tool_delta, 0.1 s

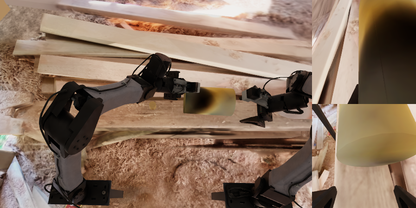R 289 725 299, -73 67 11, 15 1 99, 91. L 86 693 380, 78 59 21, -11 46 -88, 11. Camera 763, -5 91 41, 100 5 0

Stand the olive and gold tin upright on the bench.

R500500500500500500501 L532478457503488508489
